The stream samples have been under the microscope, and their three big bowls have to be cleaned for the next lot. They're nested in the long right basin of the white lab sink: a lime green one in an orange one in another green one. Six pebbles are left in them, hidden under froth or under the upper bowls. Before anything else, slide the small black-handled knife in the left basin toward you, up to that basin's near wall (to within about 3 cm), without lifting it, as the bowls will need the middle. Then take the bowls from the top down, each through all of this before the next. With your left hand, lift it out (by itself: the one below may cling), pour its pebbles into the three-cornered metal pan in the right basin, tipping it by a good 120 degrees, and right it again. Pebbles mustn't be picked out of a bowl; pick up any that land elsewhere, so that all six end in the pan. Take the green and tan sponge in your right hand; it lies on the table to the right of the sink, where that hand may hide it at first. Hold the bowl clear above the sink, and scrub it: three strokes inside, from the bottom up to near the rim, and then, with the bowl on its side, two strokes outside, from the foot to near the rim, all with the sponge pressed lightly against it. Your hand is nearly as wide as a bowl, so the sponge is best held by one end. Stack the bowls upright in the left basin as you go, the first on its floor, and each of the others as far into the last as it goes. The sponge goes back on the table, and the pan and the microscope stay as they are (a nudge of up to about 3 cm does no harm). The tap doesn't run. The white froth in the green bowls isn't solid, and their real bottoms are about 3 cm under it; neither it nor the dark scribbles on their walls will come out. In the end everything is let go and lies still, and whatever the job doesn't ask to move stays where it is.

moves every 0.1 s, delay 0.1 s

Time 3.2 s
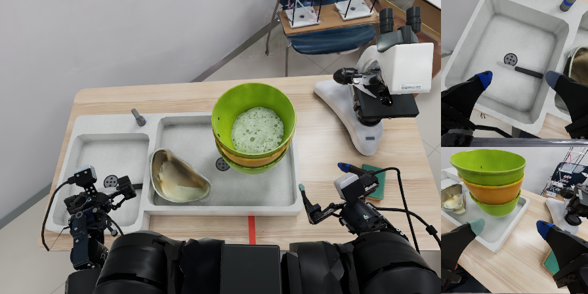C564 R541669306457535583587491548101e567631211 L397689309476573564594499535102e430639228

L492503498497497500500
L495502498
L499502498
L500503498
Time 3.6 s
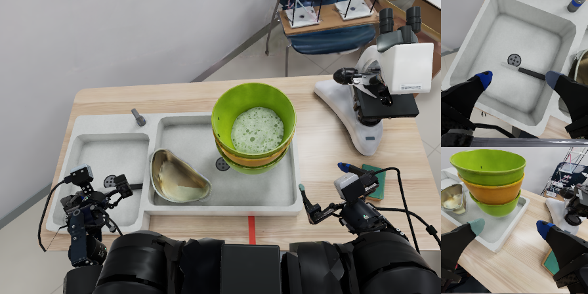C564 R541669306457535583587491548101e567631211 L395689309474574562593501537102e429639229

L500503498
L500502498
L500502498
L501502498
L501501498
L500501499
hold
L505509508497506499460
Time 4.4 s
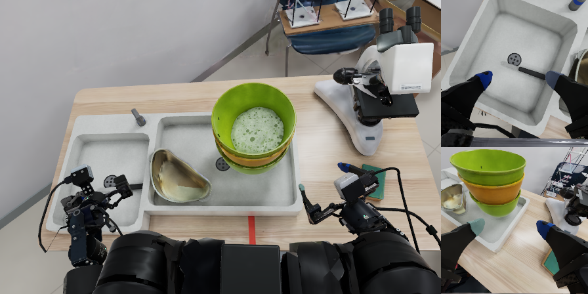C564 R541669306457535583587491548101e567631211 L395690309474574562593500538102e429639231

L509518517493512498460
L510522522492515498460
L509522522492514499469
L509523520491514499482
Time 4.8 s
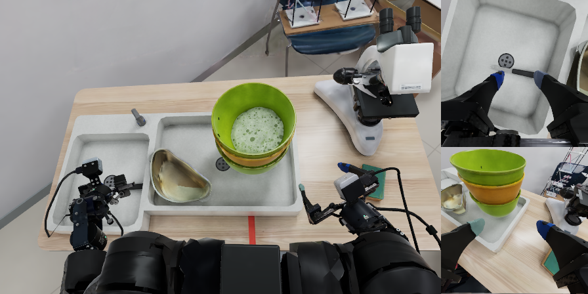C564 R541669306457535583587491548101e567631211 L400698316488581557598501520045e426640240

L509523521491514498494
L504522515494509499500
L502522509496505500500
L503523503
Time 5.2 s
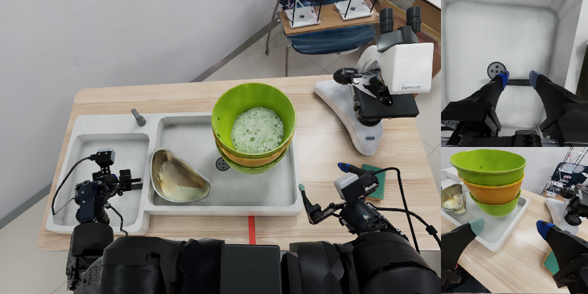C564 R541669306457535583587491548101e567631211 L401707323496586550600501506039e427641252

L503521502
L499512490497501499500
L498504480495501499500
L497502474493502500500
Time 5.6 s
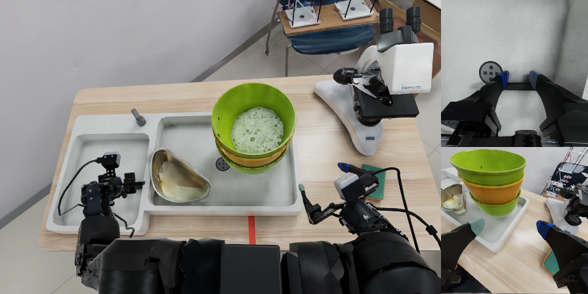C564 R541669306457535583587491548101e567631211 L402712320498588547600500504039e428641255

L495502471492502500500
L496502471492502500500
L496502471492502500500
L497502471492503500500
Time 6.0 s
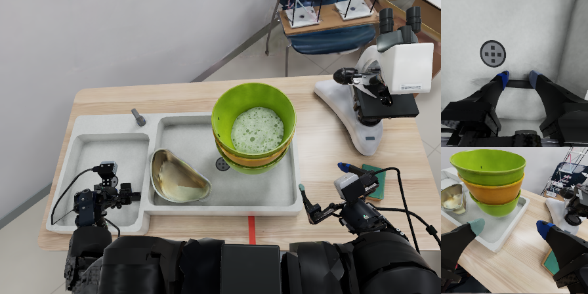C564 R541669306457535583587491548101e567631211 L400712311499592539600500502039e425640249

L497502471492503500500
L496502471491502500500
L496502471491502500500
L496501471492502500500
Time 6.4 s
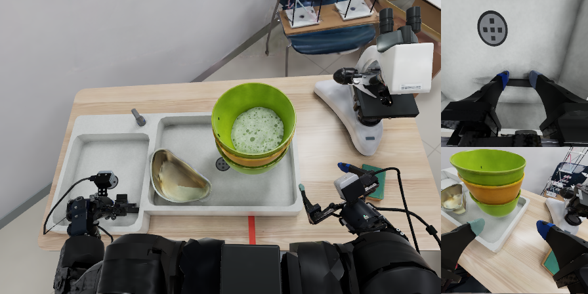C564 R541669306457535583587491548101e567631211 L398712301500595530600500499039e423637244

L496502470492502500500
L498495487496501500500
L500488505501500500500
L501473512511499500500
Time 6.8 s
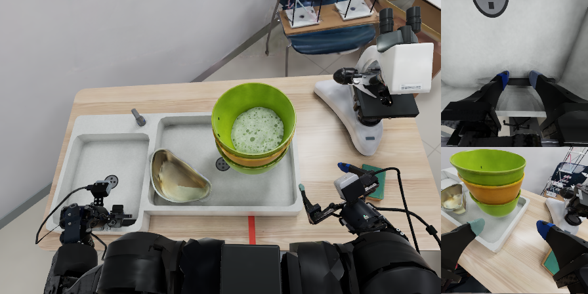C564 R541669306457535583587491548101e567631211 L398709296501596527600499498039e421634238

L500461511517497501500
L503460507518497502500
L508461510519498501500
L512462511519497501500
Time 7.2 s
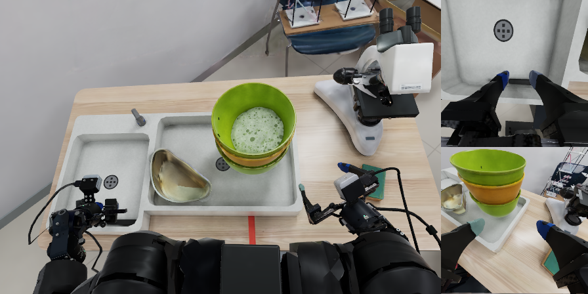C564 R541669306457535583587491548101e567631211 L398695299498588548600501502039e421630230

L516465512519497500500
L511479507511499500500
L504492502504499500500
hold
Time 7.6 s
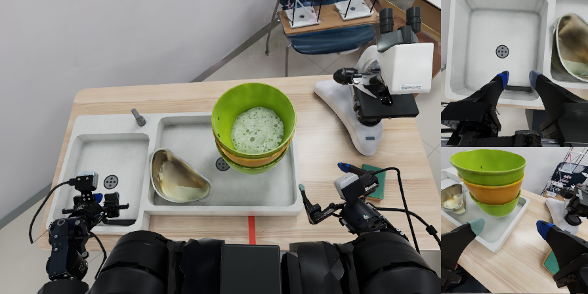C564 R541669306457535583587491548101e567631211 L402686302496579561600501505039e424629223

hold
hold
hold
L511485511503502499500
L522470522505504497500
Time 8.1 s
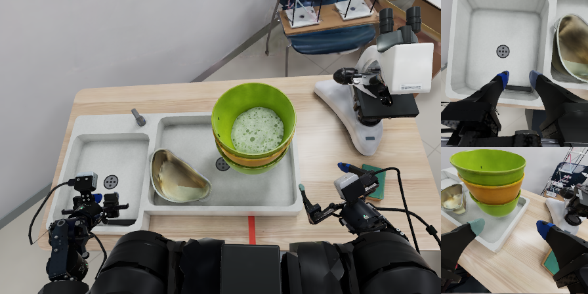C564 R541669306457535583587491548101e567631211 L403685303497578562600500505039e424629223

L528472527506506496500
L527480526506506497500
L528486525505506497500
L519491517503505498500
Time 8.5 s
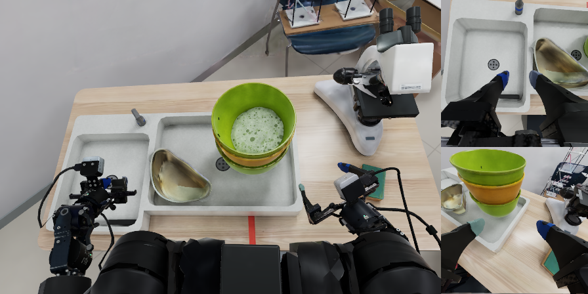C564 R541669306457535583587491548101e567631211 L414676312505574568600494498039e423630225

L519490516504504498500
L525489519504505497500
L531486523505506496500
L520490516503504498500
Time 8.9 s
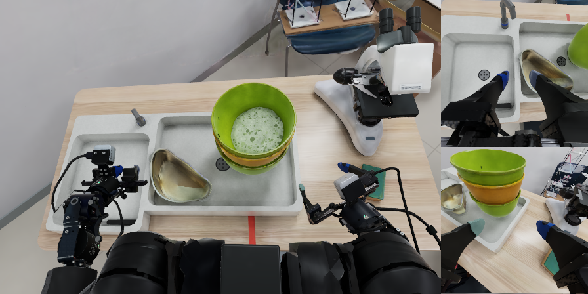C564 R541669306457535583587491548101e567631211 L423672319512569571599491492039e422631229

L520490515503504498500
L525488518504505497500
L530484521505507496500
L519489514503505498500
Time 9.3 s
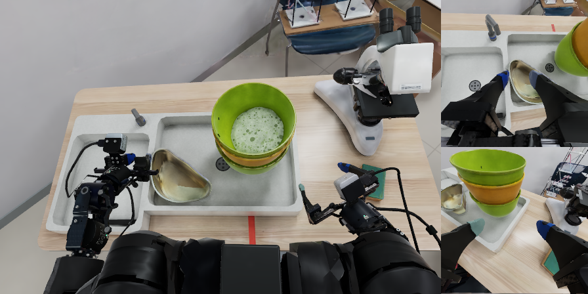C564 R541669306457535583587491548101e567631211 L432668326520565573598487485039e422634234

L519488514503504499500
L525487516503505498500
L531482520505507497500
L519488513503504498500
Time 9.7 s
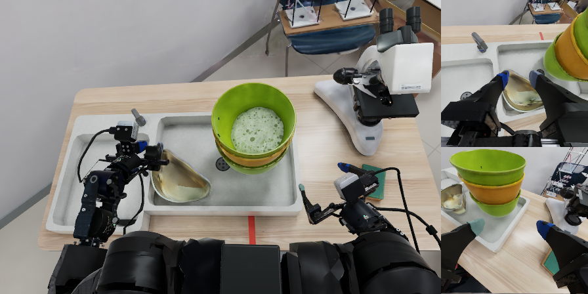C564 R541669306457535583587491548101e567631211 L441663332526561574597485478039e422636239

L520488513502504498500
L525486516502505498500
L530481519504506498500
L520487513503504499500
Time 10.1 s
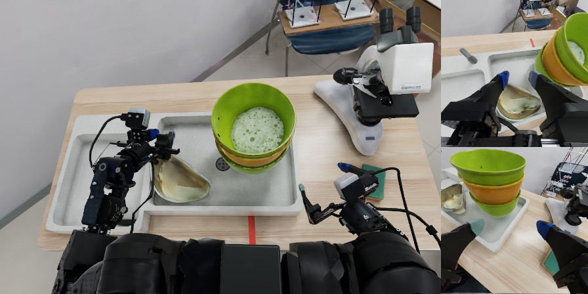C564 R541669306457535583587491548101e567631211 L450658337532558575595483472039e423638246

L520488513501505500500
L524487516500506500500
L528482520502506500500
L517489513501503501500
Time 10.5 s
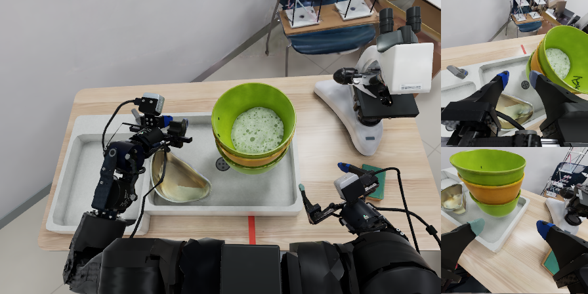C564 R541669306457535583587491548101e567631211 L460652343539557573592483464039e426639256

L519491513500504502500
L524492517499505503500
L529488519500506502500
L519492514500504502500
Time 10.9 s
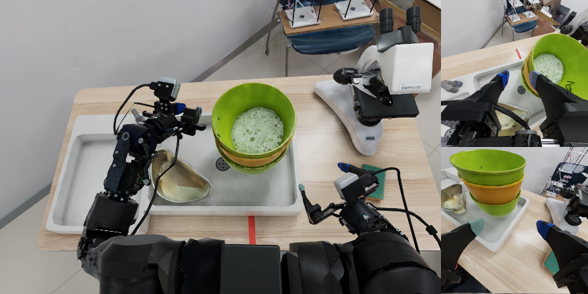C564 R541669306457535583587491548101e567631211 L469649349542558570590485459039e429640264

L516497511500502503500
L515501509500502504500
L517501508500503503500
L512501507500502503500
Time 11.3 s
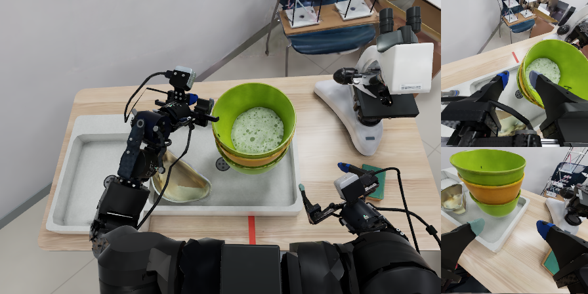C564 R541669306457535583587491548101e567631211 L475649352542559569589488456039e433640271

L510500506
L508500505500501502500
L506500504
L506500504500501502500
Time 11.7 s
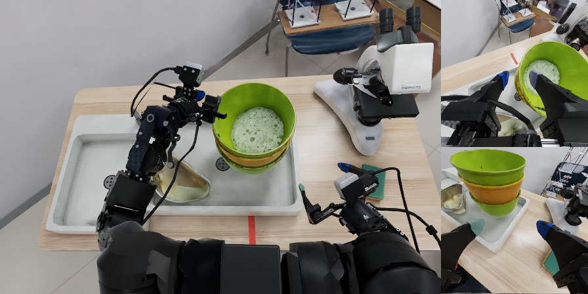C564 R541669306457535583587491548101e567631211 L479649354542560568588490454039e436640274

L506501504
L507500504500501502500
L504500503
L501499502
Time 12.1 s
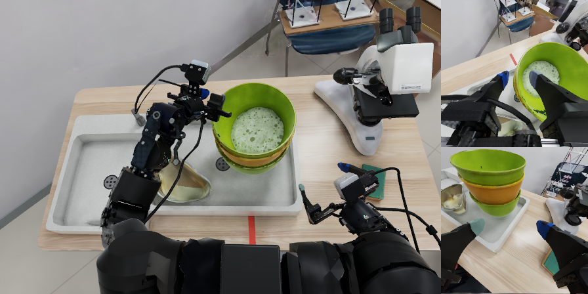C564 R541669306457535583587491548101e567631211 L481649355542561568588491453039e437640276

hold
hold
hold
hold
hold
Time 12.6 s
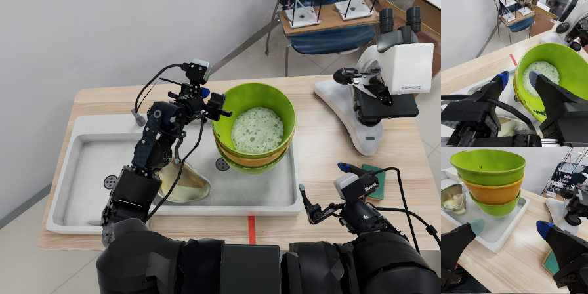C564 R541669306457535583587491548101e567631211 L481649355541561568588492453039e437640276

L500510499
L500517499
L501521498
L501514498
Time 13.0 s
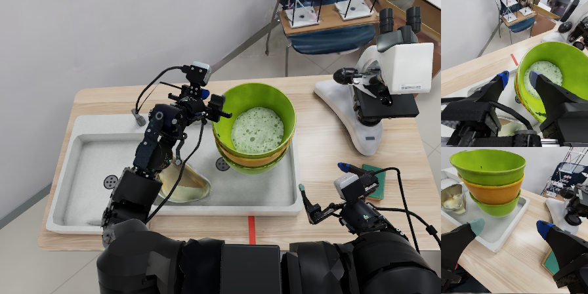C564 R541669306457535583587491548101e567631211 L481653356541561568589492454039e438640275

L501511498
L501510498
L501512497
L501511498
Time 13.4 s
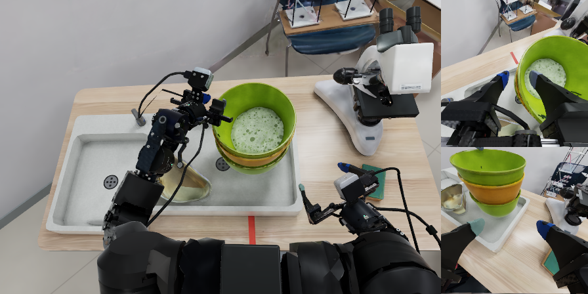C564 R541669306457535583587491548101e567631211 L481656355541561568589492454039e438642274

L501510499
L501510498
L501510498
L501507498
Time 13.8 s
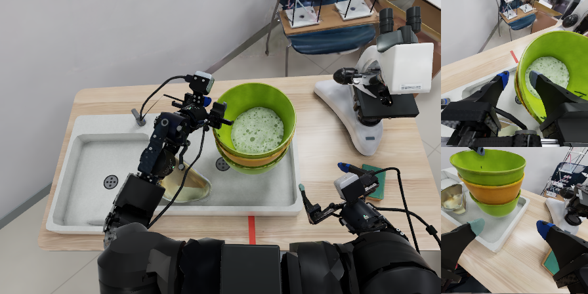C564 R541669306457535583587491548101e567631211 L481659355541561568589492454039e438642273

L501504498
L501502499
hold
L501502499
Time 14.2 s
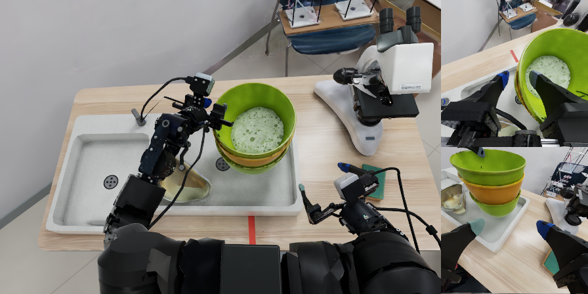C564 R541669306457535583587491548101e567631211 L481660355541561568588492454039e438642272

hold
hold
hold
hold
L500500500500500500461
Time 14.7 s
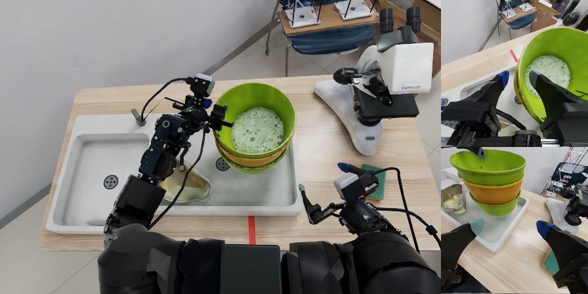C564 R541669306457535583587491548101e567631211 L481660355541561568588492454039e438643272

L500500500500500500461
L500500500500500500475
L498499500500499500495
L498500500500499500495
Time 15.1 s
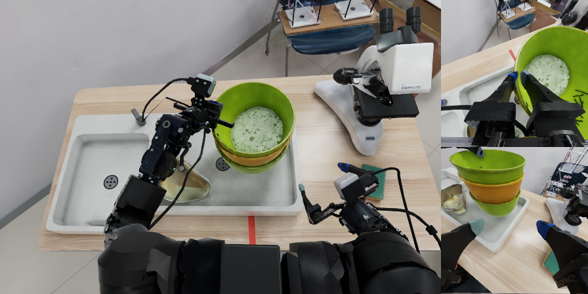C564 R541669306457535583587491548101e567631211 L482660355542561568588492453006e438643272

L499500500500500500495
L499491500
L500482500
L500477500
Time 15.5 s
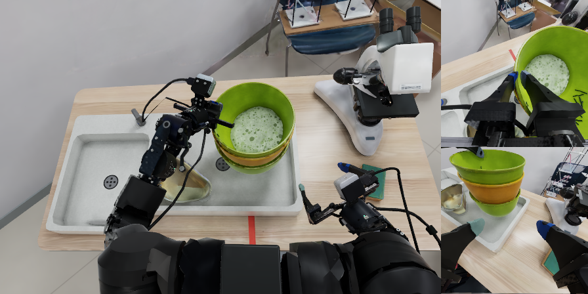C564 R541669306457535583587491548101e567631211 L481660354540564566588492453006e438642273

L501470503
L501474505504500498495
L501485504503500498495
L500492503
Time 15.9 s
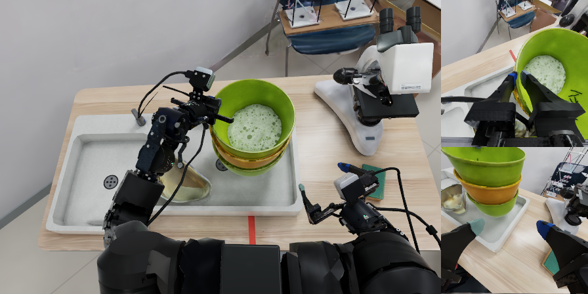C564 R541669306457535583587491548101e567631211 L481654354541563566588492453006e438641274

L500492503
L501492503
L501493502
L500495502
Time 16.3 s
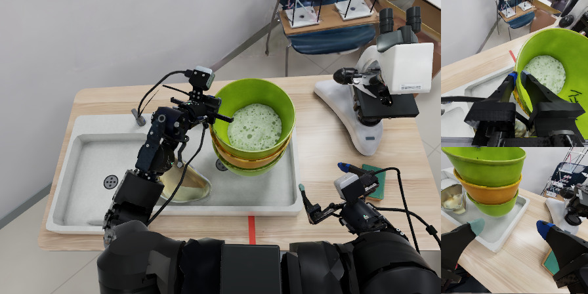C564 R541669306457535583587491548101e567631211 L482654354541563566588492453006e438641275

L500496502
L500497501
L500497501
hold
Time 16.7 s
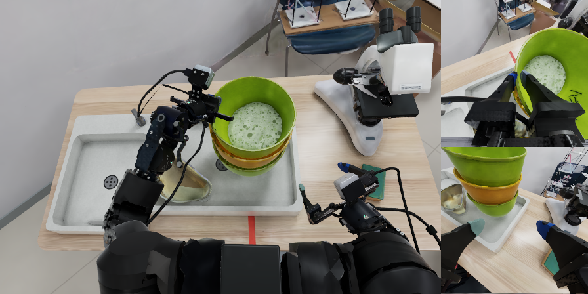C564 R541669306457535583587491548101e567631211 L482653354541562567588492453006e438641275

hold
hold
hold
R500500500500500500489 L499485499
R500500500500500500489 L497470499501500501495
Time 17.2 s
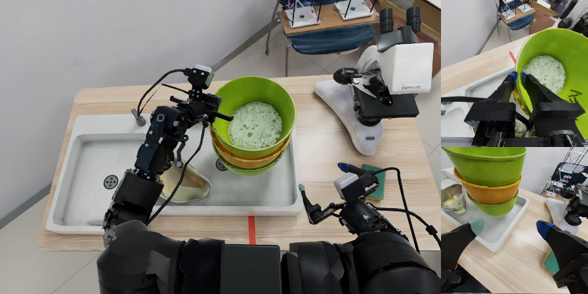C564 R541669306457535583587491548097e567631211 L481651354541562567588492454006e438640276

R500500500500500500493 L497461499
L499477498
L495480495501502501495
L489476492501503503495
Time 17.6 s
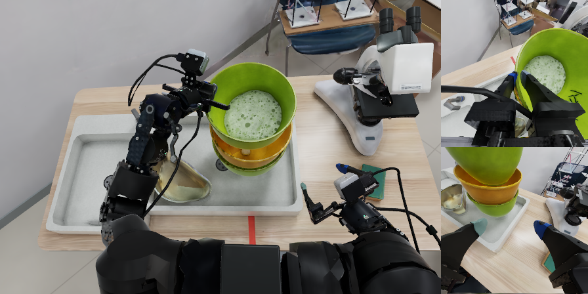C564 R541669306457535583587491548090e567631211 L480640353541561568588493453006e436637279

L486466493504503503495
L492478496503502502495
L489483493503503504495
L482482489503504505495e478485493
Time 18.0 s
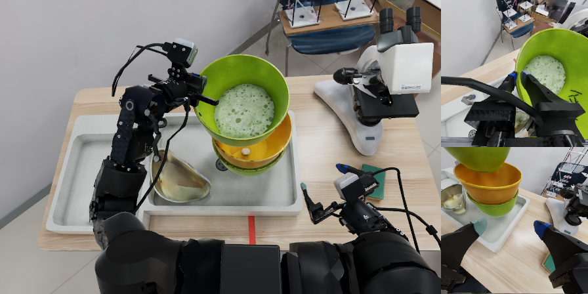C564 R541669306457535583587491548090e567631211 L475629351541559569586499449006e432632279

L475474488506503506495e473480490
L484485493504502504495
L483493491502502506495
L476495486502503509495
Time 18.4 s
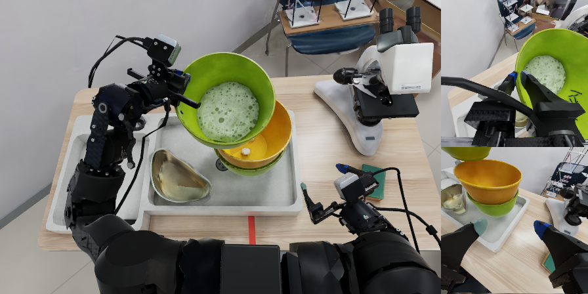C564 R541669306457535583587491548090e567631211 L468621348541557571584507446006e424627275

L466494484503502512495e474482475
L480499489501501507495e481485481
L478505490500500508495
L473510488500502511495
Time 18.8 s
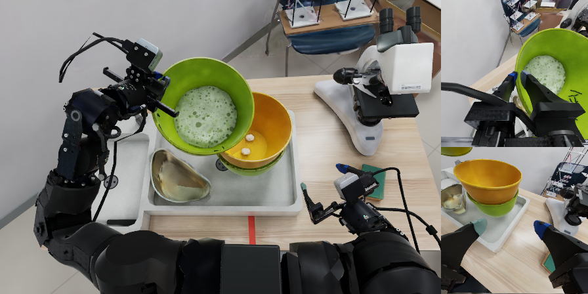C564 R541669306457535583587491548090e567631211 L458618343536557574581520445006e417621267

L465510487500501514495
L466513489499500514495
L467518489499501516495
L475517491498500513495
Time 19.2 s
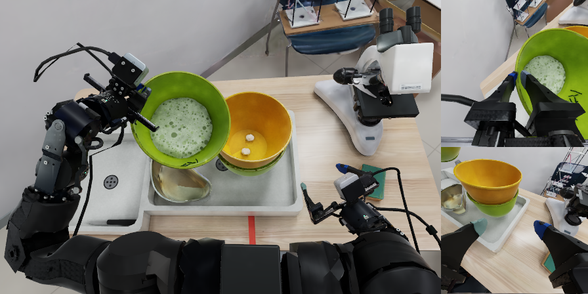C564 R541669306457535583587491548090e567631211 L445621339525562575574538444006e412616258

L475520493498499514495
L473524494500500516495
L478520494498499513495
L482523494497498511495
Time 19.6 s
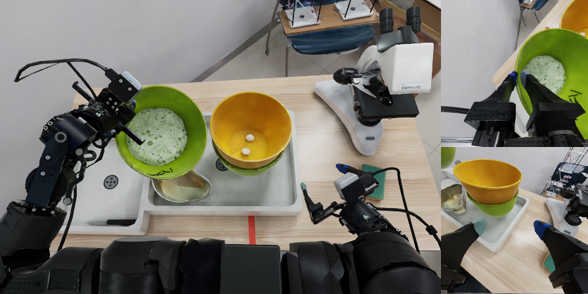C564 R541669306457535583587491548090e567631211 L436627337513565575566551444006e410613250

L478526494499498514495
L478527493498497512495
R511508500499505500500 L482528492498495511495
R522515500497511501500 L480530492499493515495
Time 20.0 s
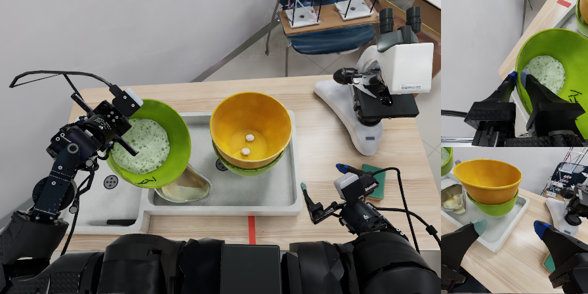C564 R542670306458535584588491547090e566632211 L429634336499564576558563448006e410614247

R519513500497509501500 L484524493498495511495
R520513500497510501500 L493518493497499511495
R526516501497513501500 L495512495498500516495
R531520500496515501500 L501510496498501519495
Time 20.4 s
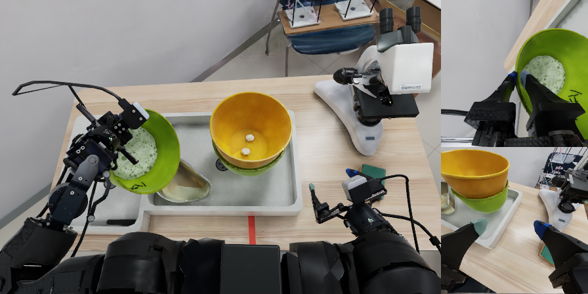C564 R551676306471539587594494534090e564633211 L425641334484563576547573450006e411616246

R531520501497515501500 L506506497498503520495
R531520501497515501500 L511502498500505520495
R530520501497515501500 L514502499501505520495
R530519501497515501500 L520504498501506518495
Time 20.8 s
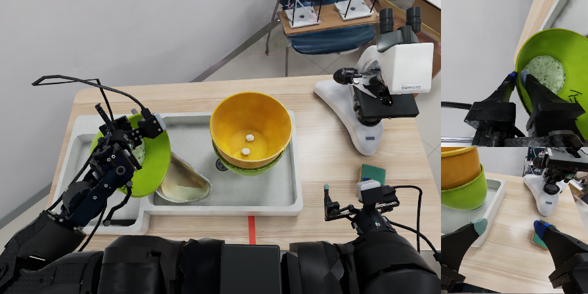C564 R564685306490543590599496512090e561636212 L431642333472555579519583448006e412619250

R530519501496515502500 L522503497502506517495
R531519501496515502500 L521499496504505517495
R531518502497514501500 L522498495504505516495
R530519501497514501500 L522498495504506515495
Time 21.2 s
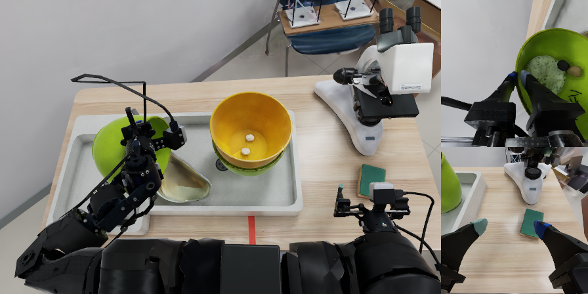C564 R574692306505548588600498496090e559639215 L440642332468545583498588452006e415626253

R530519501497515501500 L521498494504506515495
R530520501497515501500 L520500493504505515495
R530519501497515502500 L520501492505505514495
R518511501498509501500 L520503491505505514495
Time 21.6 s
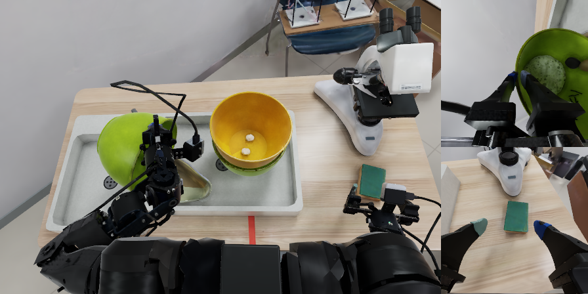C564 R586700305521552582597499476090e558643219 L449642330469533589477588459006e418631255

R506503502500504501500 L519504490504505514495
L519506489504505514495
L517507488505504514495e511514492
L516510487504504514495e511515490
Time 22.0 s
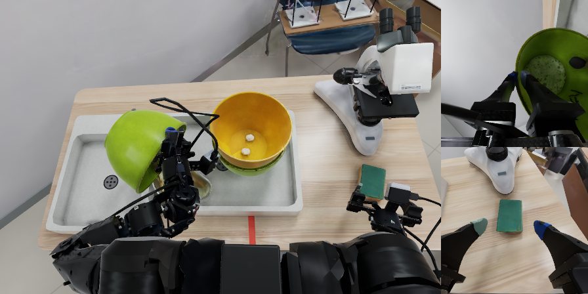C564 R588701306523553582596499473090e557644220 L459642326473518595457585471006e422636255

L516514486503504514495
L515514487503504513495
L511511488503502512495
L508509489503501510495e508508490
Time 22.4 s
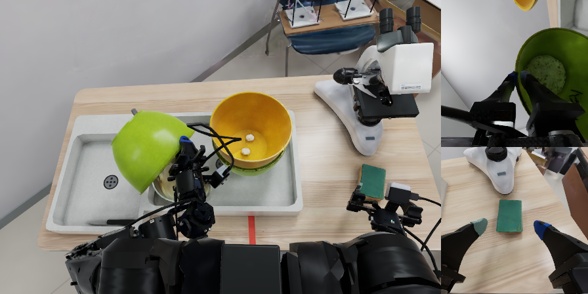C564 R588701306524553582596499473090e557644221 L465646322477511597444580477006e425639253

L504505493502500506495e506507489
L502507494500500505495
L501504494502500506495
L502505493502500507495
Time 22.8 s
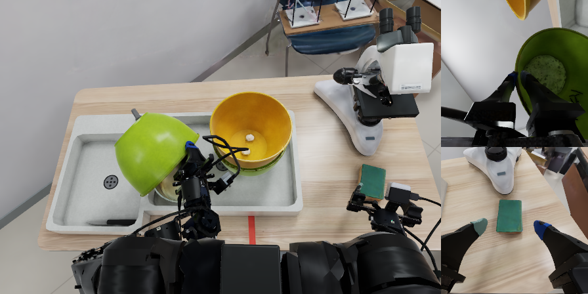C564 R588701306524553582596499473090e557644221 L467648321478507597438576480006e426641251

L503505492502500506495
L503504493503499506495
L503505493503499506495
L502503494502500505495
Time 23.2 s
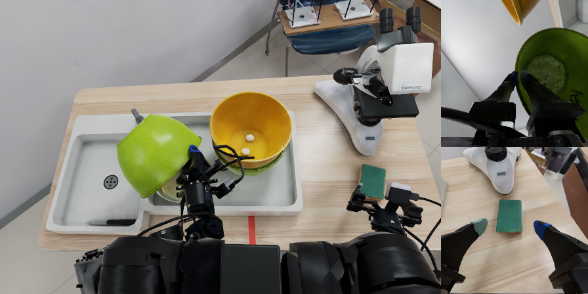C564 R588701306524553582596499473090e557644221 L469651319479504598433573483006e427642251

L500501496
L498499497
L498499497
L499499497
L499499497
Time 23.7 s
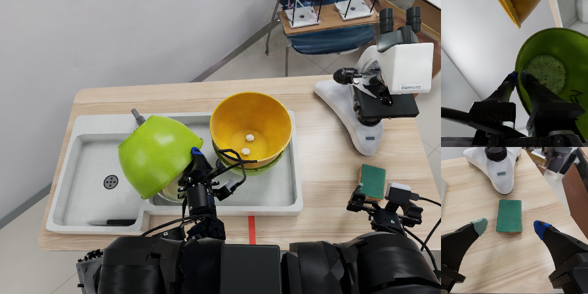C564 R588701306524553582596499473090e557644221 L469651319479503598433572483006e428642251

L499500498
hold
hold
hold
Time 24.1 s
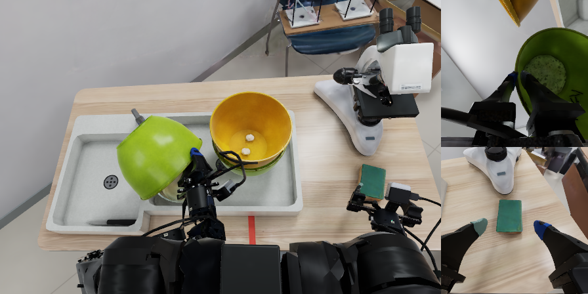C564 R588701306524553582596499473090e557644221 L469651318479502598432571483006e427641250

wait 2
L491497507498501492495
L483493514496502484495
L477484520496502481495
L477478523498502481495
